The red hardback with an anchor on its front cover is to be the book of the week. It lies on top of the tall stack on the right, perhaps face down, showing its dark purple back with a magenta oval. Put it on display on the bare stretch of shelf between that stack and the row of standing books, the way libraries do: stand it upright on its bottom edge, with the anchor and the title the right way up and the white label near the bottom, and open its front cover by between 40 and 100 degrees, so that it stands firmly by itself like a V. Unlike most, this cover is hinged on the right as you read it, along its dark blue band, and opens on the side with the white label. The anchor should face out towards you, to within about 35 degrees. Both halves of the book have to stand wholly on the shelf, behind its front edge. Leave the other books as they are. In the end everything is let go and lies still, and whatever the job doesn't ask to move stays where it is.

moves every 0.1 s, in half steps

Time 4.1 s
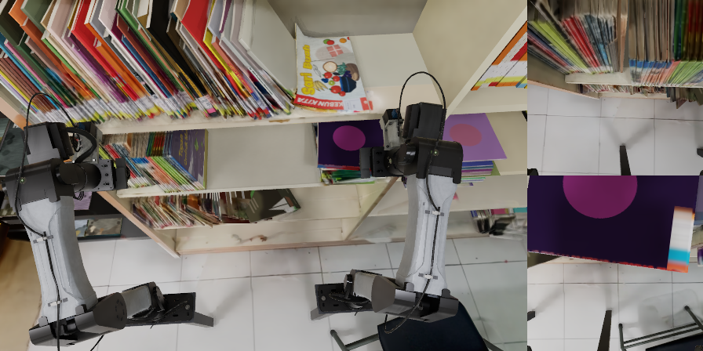C563 R571666347495590544600502508092 L407665336493585553600502509092

R508496497504492498493
R514494495510484495493
R525488488517472491500
R525482480523460488500
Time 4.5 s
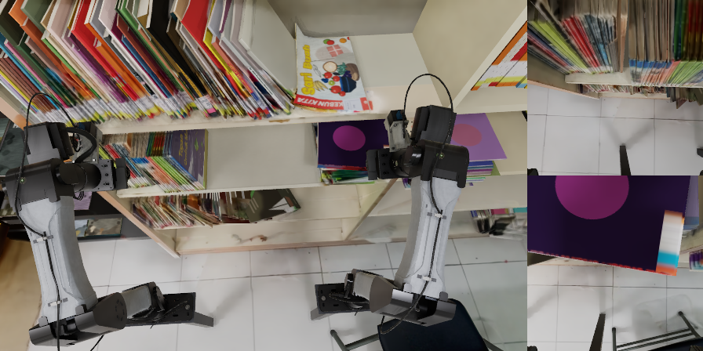C563 R575666347495588547599499512086 L407665336493585553600502509092

R524476476527452486500
R518476477527446484500
R513480481527444482500
R509486487529442480500
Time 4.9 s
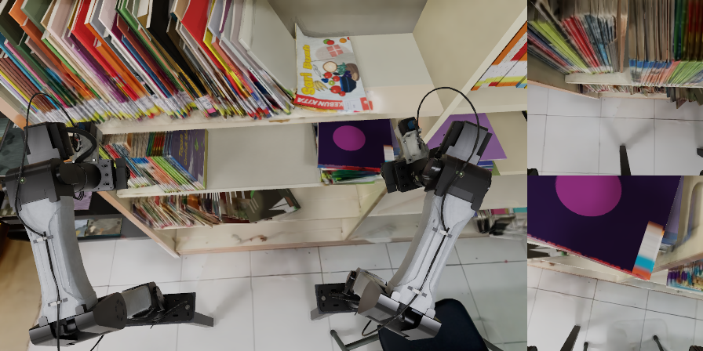C563 R581664342492583556595489530086 L407665336493585553600502509092

R507492492532444478500
R504496494534444478500
R504502500536446478500
R502508504538448477500
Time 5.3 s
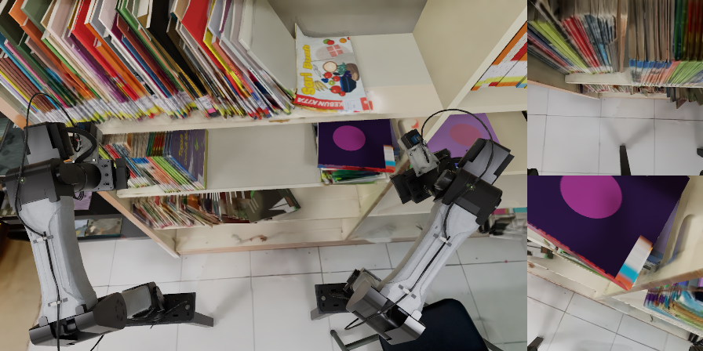C563 R586665341488575565585473546086 L407665336493585553600502509092

R499516510540450477500
R497520512542454477500
R495526514542456479500
R493530516542458479500
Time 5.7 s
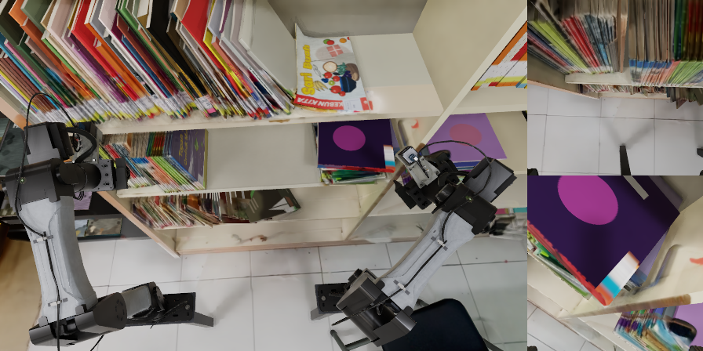C563 R589672343484564575570454554086 L407665336493585553600502509092

R493534518542460479500
R491536517544462479500
R489540517543464481500
R487542515543466481500
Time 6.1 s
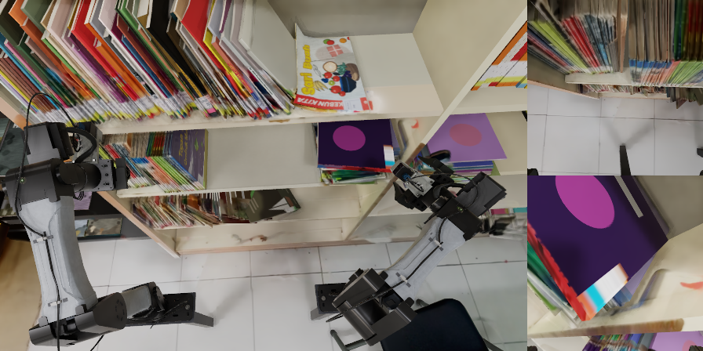C563 R592681347478549584553433552086 L407665336493585553600502509092

R485544513541468483500
R485546511539470485500
R485548509539470485500
R485552507535470488500
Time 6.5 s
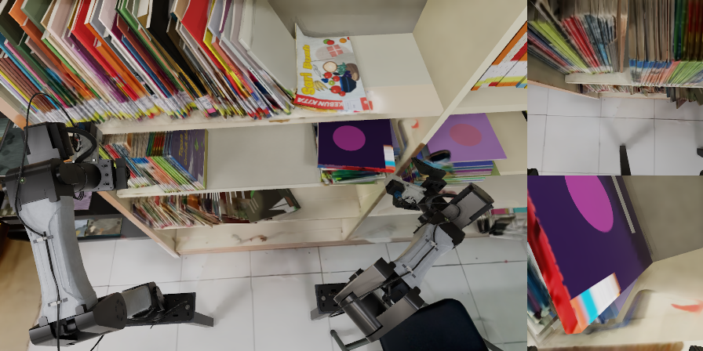C563 R593689350473532591535416541086 L407665336493585553600502509092

R482538501522478496500
R480532497522480496500
R484524499525480492500
R484532497520480495500
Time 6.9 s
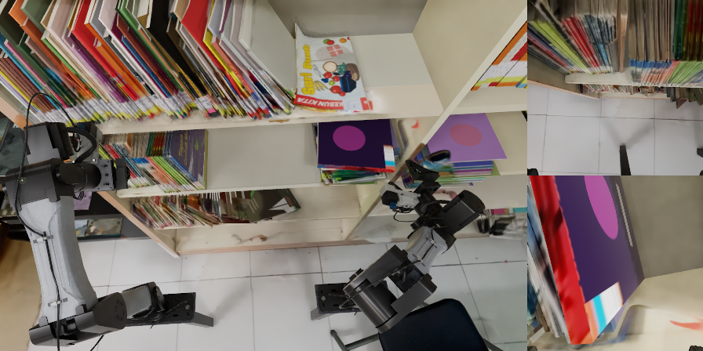C563 R593695352467522592524408531086 L407665336493585553600502509092

R484532495516482497500
R486526493516484495500
R487522491516484495500
R489522491514486497500
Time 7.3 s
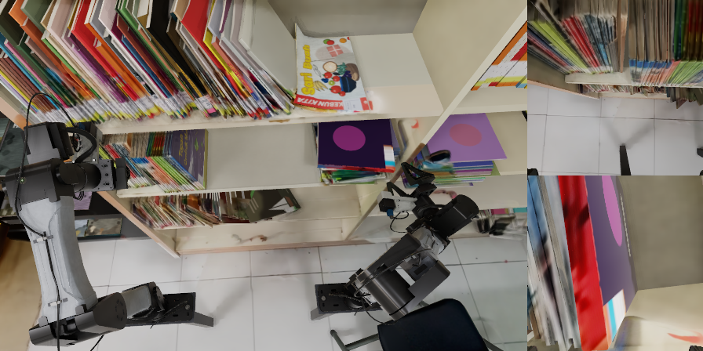C563 R592698352462514591513403520086 L407665336493585553600502509092

R487522491517484493500
R487522489521480489500
R487520487521478487500
R487520485519476489500
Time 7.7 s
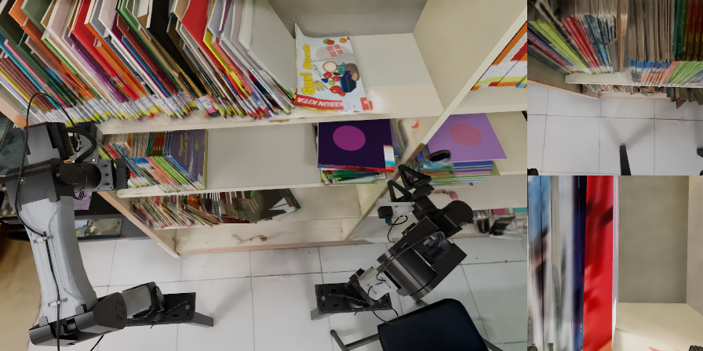C563 R592700353455504589495400502086 L407665336493585553600502509092

R487516485508482499500
R489520487493488514500
R493512489489494515500
R497506492493498510500
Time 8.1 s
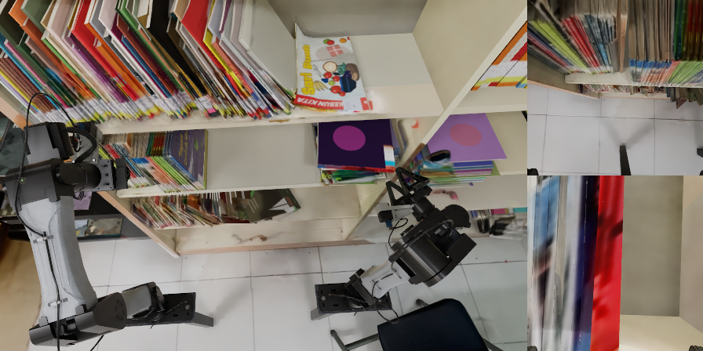C563 R591702352450503587495400500086 L407665336493585553600502509092

R499504492496498506500
R499502492
R498502494
R498502496
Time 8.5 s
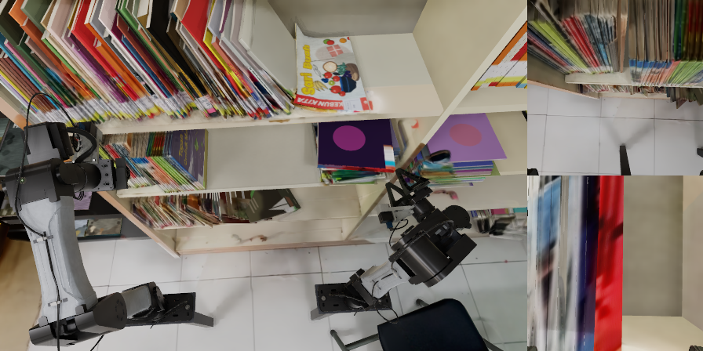C563 R591702351450503586497400502086 L407665336493585553600502509092

hold
hold
hold
hold
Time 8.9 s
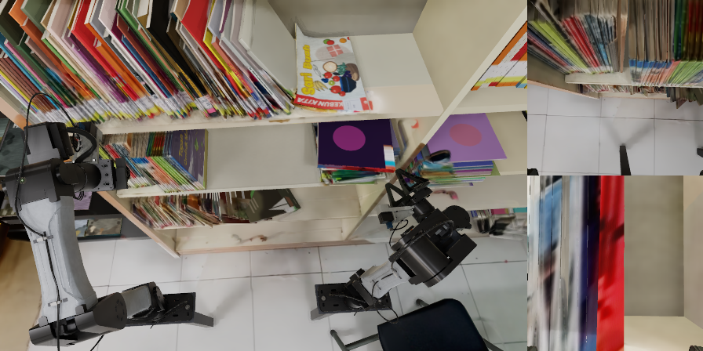C563 R591702351449503586498400502086 L407665336493585553600502509092

hold
R497500510500508500500
R497502518500514500500
R494500532502518498500
R491500545502518496500
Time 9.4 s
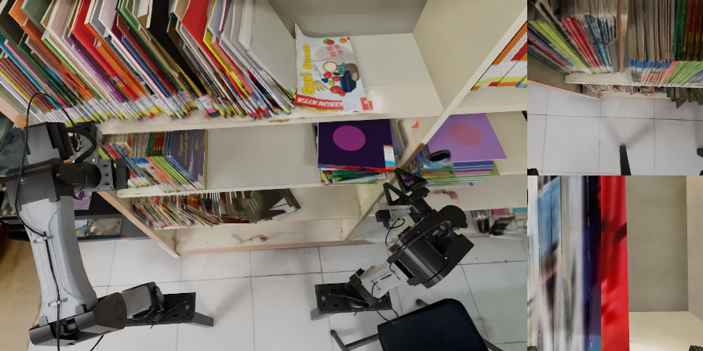C563 R590703353453504588500400504086 L407665336493585553600502509092

R488498551502514496500
R488496551504512494500
R488494551504510494500
R491494549504508494500
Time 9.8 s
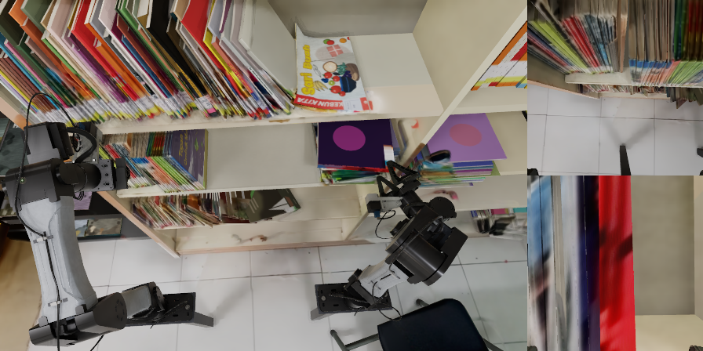C563 R586703359456504590501400505086 L407665336493585553600502509092

R499494542504508494500
R503494540504506494480
R501496538504504494479
R497496538504504494490
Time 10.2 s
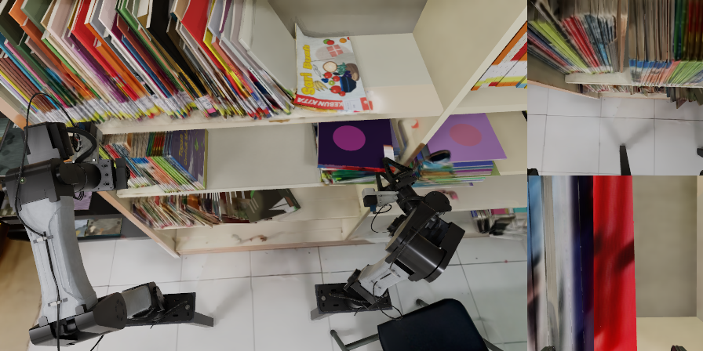C563 R585703363457504590501400504066 L407665336493585553600502509092

R498496534504504494500
R500496534504504494485
R500496534504502494485
R500494534504502494493
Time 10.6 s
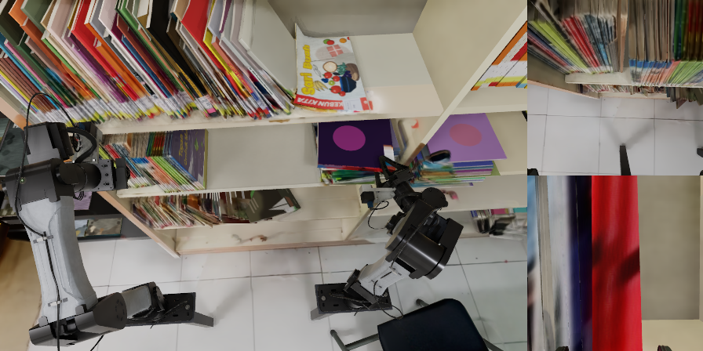C563 R584703365458504590501400504051 L407665336493585553600502509092

R500494530504502494500
R500496526504502494489
R502498522502502496489
R503496520502502496495
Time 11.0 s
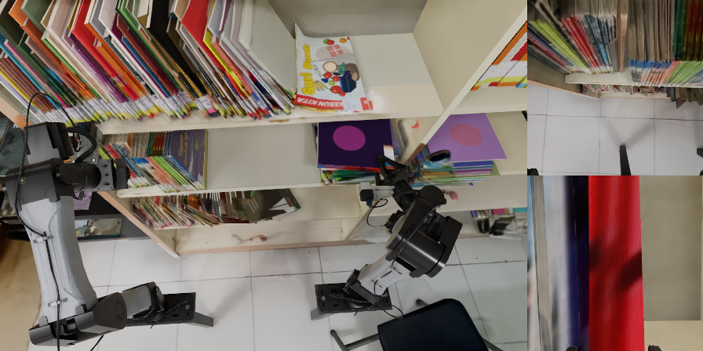C563 R583704367458504591501400505041 L407665336493585553600502509092

R503494518504500494500
R501492518506500494500
R501494518504500494500
R501496512504500496490
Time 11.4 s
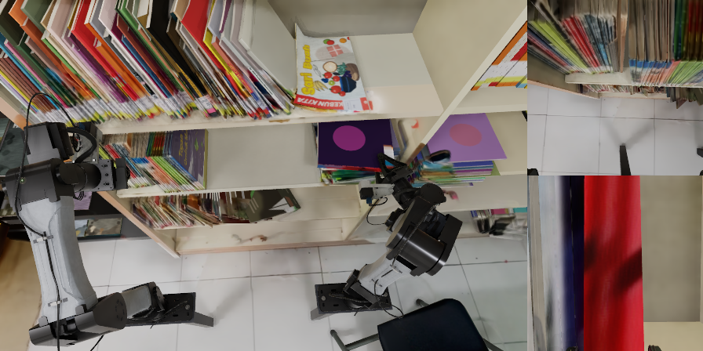C563 R583703368458503591500400504038 L407665336493585553600502509092

R501498508502502496490
R502500504500500498495
hold
hold
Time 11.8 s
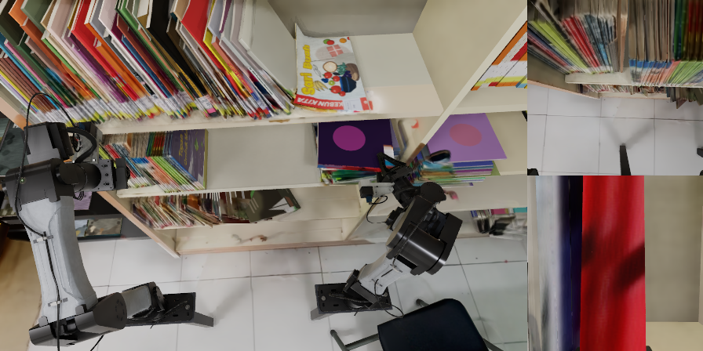C563 R584703369458503591498400503031 L407665336493585553600502509092

hold
R498500498500500500469
R498500498500500500469
R498500498500500500483
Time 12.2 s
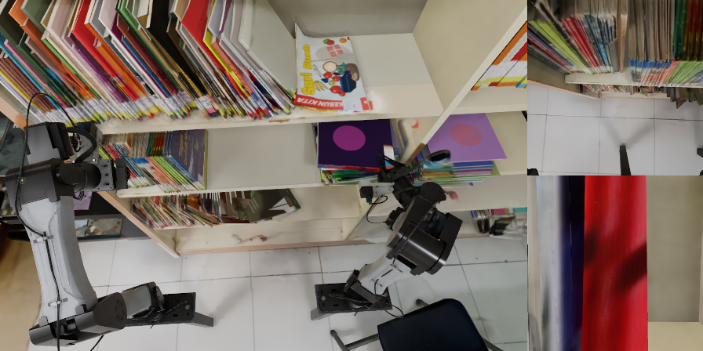C563 R584703369458504591498400503019 L407665336493585553600502509092

R498500498500500500483
R498500498500500500483
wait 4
R487482481500496502490
R475464462498490506490
R454436433495482510490
R438414414495474514490
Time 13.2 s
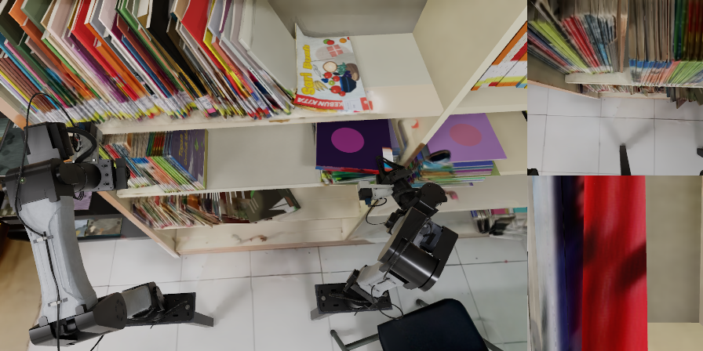C563 R581700364458507590501400508019 L407665336493585553600502509092

R421400398495466520490
R411392396497460520490
R414398408499462516490
R421406418501468512490
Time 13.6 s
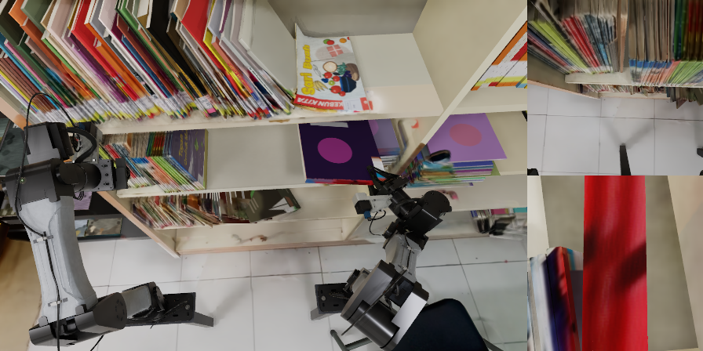C563 R569688349445508583513402518019 L407665336493585553600502509092

R431418429499474512490
R451436451504480506490
R449436456502482506490
R441438456495482510490
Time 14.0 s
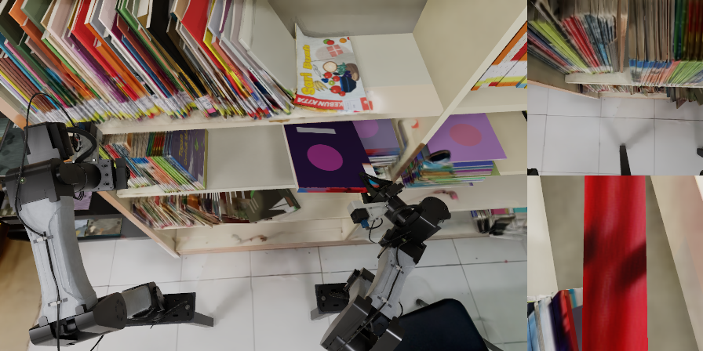C563 R561684341439508579520405525019 L407665336493585553600502509092

R427424451495482510490
R444418462506484500490
R446408464506488500490
R442404464502490502490
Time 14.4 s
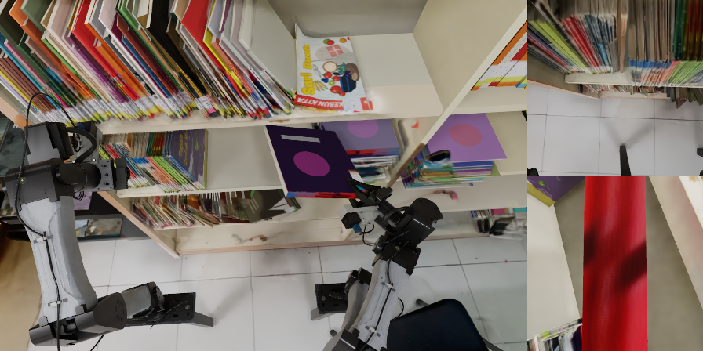C563 R552681336435512575525410536019 L407665336493585553600502509092

R431398457500490502490
R446402464508490499490
R444390462502498500490
R437380456488504503490
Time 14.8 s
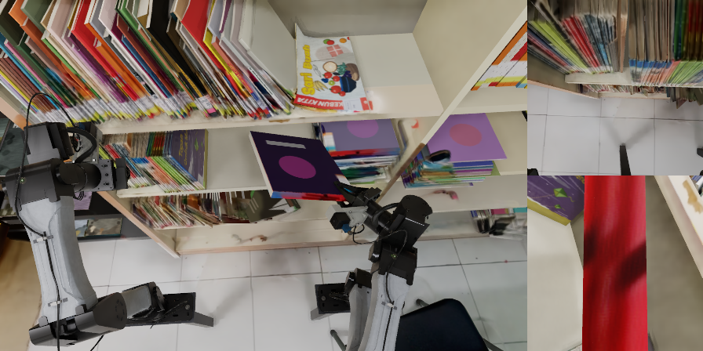C563 R542676331432521570526417549019 L407665336493585553600502509092

R443378458482510505490
R460374465486516505490
R487390483486526505490
R502406496484532505490
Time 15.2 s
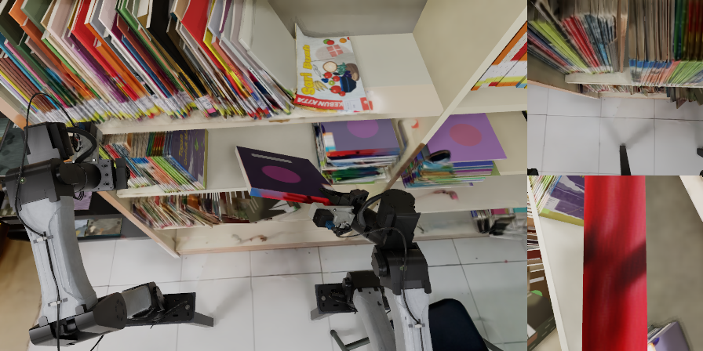C563 R533669324435539565524430567019 L407665336493585553600502509092

R513430509482534505490
R517438513484536505490
R517444513485534507490
R513440511489532511490
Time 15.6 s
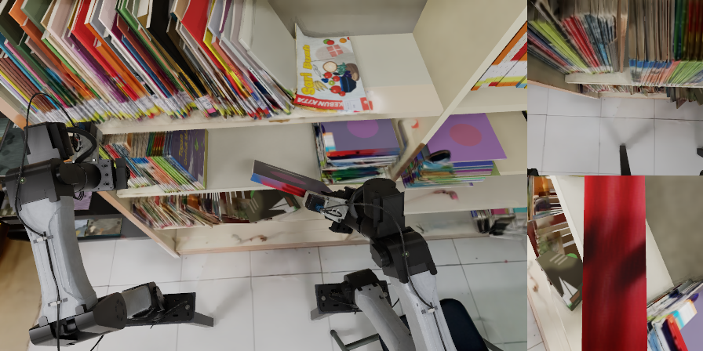C563 R536676325452563561531447579019 L407665336493585553600502509092

R509438511491530515490
R505442510491528517490
R501448510491528519490
R497454512489530521490
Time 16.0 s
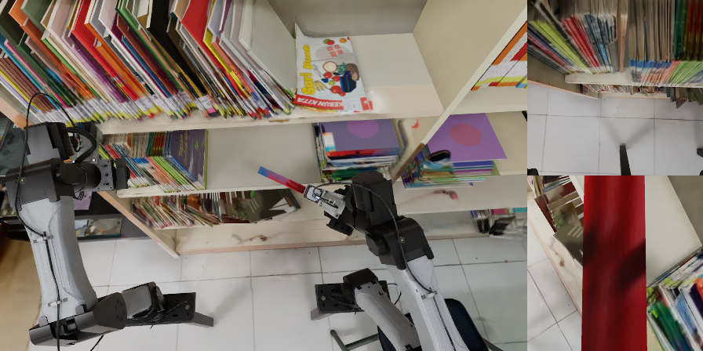C563 R538681325463576553542462583019 L407665336493585553600502509092

R495456510488530525490
R493458510488532527490
R487456507488532531490
R483454507488532535490
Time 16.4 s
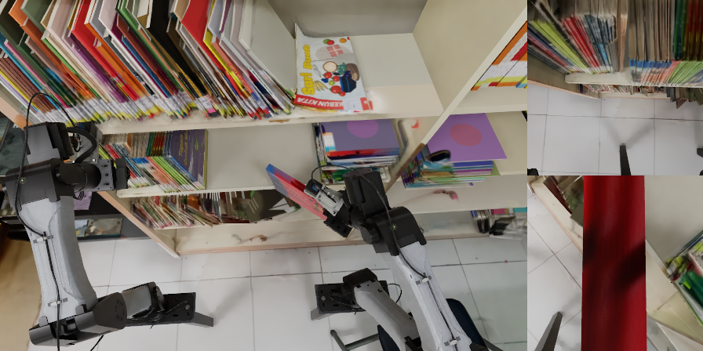C563 R540687324470585542556480580019 L407665336493585553600502509092

R478452504489532541490
R472450504491534543490
R466452500491532549490
R464456498490534551490
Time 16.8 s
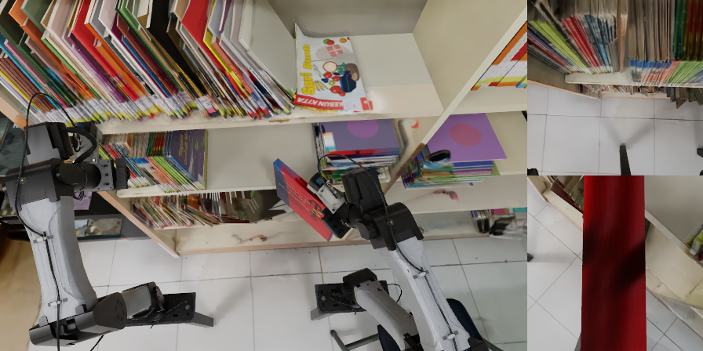C563 R539688323468587537570496571019 L407665336493585553600502509092

R462462493490532555490
R462470491490532557490
R462476491492532562490
R462476493496530562490
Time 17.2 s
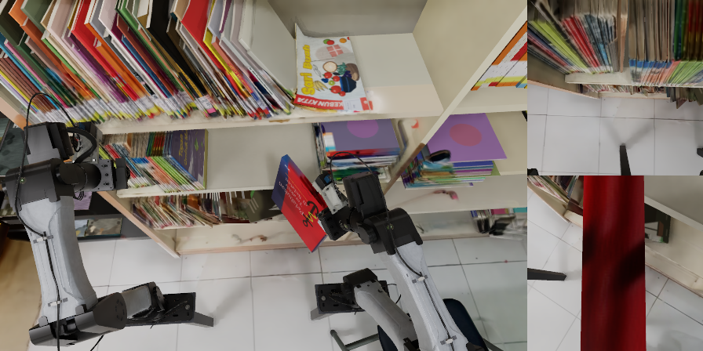C563 R537691321459584535581516557019 L407665336493585553600502509092

R462474497500528564490
R460472497501526566490
R462472501505524569490
R462468501507520567490
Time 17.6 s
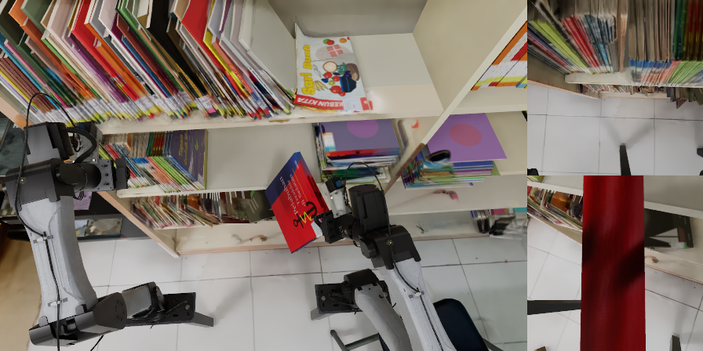C563 R536695321448574542584536541019 L407665336493585553600502509092

R466460502508512555490
R468454502511508549490
R469454508513506549490
R473452510517506551490
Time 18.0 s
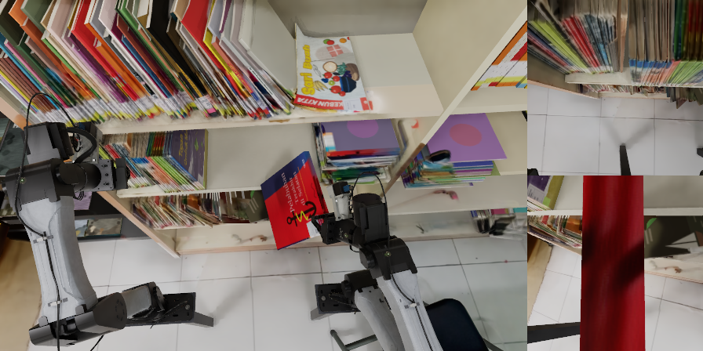C563 R535698322441565548581550531019 L407665336493585553600502509092

R475452510517506549490
R475450508519504549490
R474444502517498539490
R474440498516492529490
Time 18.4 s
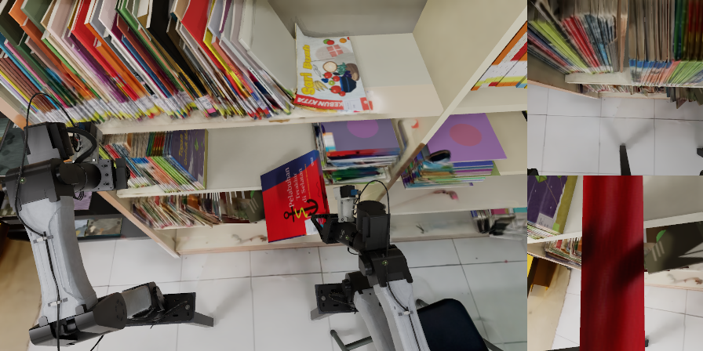C563 R536700324438556554576560524019 L407665336493585553600502509092

R474436498516488523490
R476436500519488519490
R478436500521488519490
R478436500521488517490
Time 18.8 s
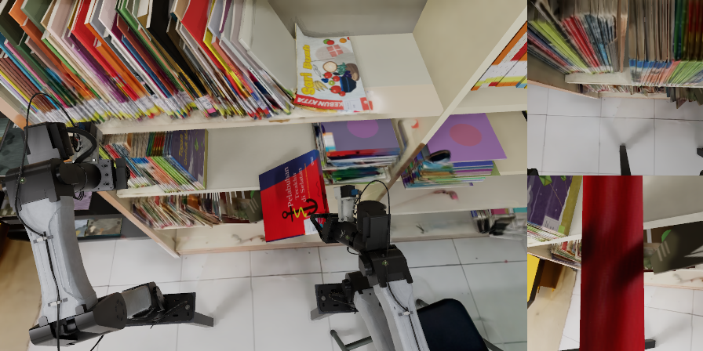C563 R535699324436554555574563525019 L407665336493585553600502509092

R480442499519488515490
R482454495513488511490
R486464495509490509490
R492468497508494505490
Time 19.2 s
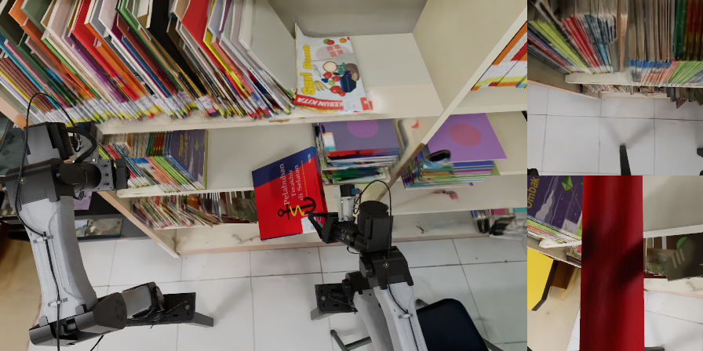C563 R533695324431548554569566530019 L407665336493585553600502509092

R496472500508496503490
R498478502508498501490
R500492502
hold
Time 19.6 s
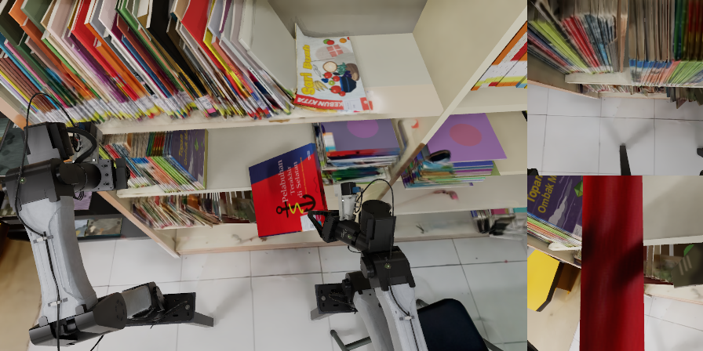C563 R533692324429545554568566533019 L407665336493585553600502509092

R502504500
hold
hold
hold
hold
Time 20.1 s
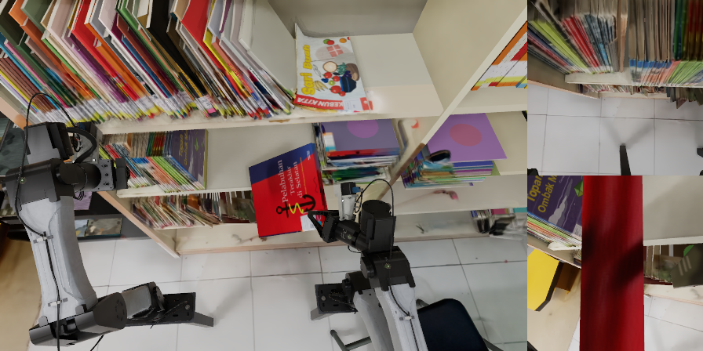C563 R532692324429545554568565534019 L407665336493585553600502509092

hold
hold
hold
hold
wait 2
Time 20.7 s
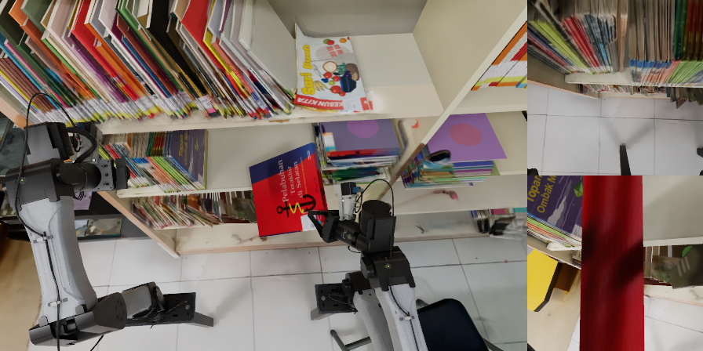C563 R533692324430545555568565534019 L407665336493585553600502509092

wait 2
R503502508497506508490
R509502519499510516490
R518502531498518530490
R522512534493520540490
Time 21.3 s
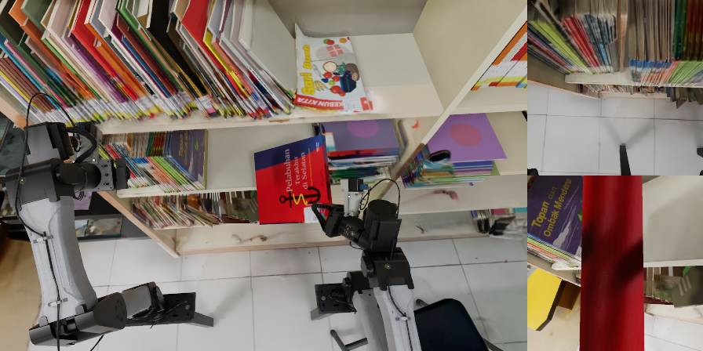C563 R536688329432536564566567533019 L407665336493585553600502509092

R526522530485520547490
R526526528480518551490
R532522528480516553490
R538518529482516553490
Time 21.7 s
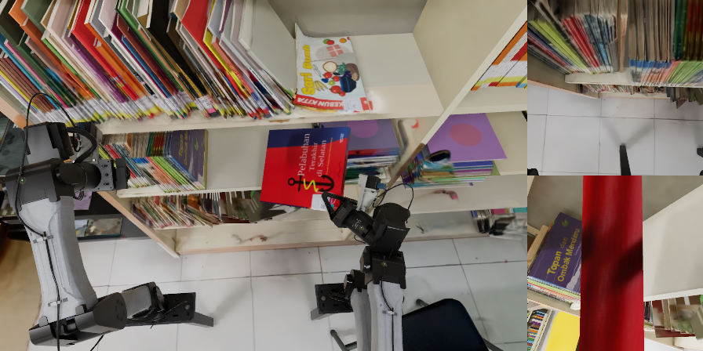C563 R544686336435519574554579527019 L407665336493585553600502509092

R548520533480514555490
R556528538478514557490
R536536525473508544490
R536544527469508544490
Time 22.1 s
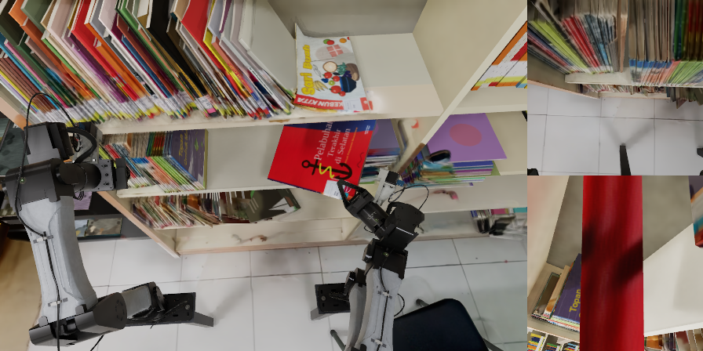C563 R553684342439505579539589525019 L407665336493585553600502509092

R542544537475510546490
R545538539477512543490
R551552546471516546490
R553562550469518548490
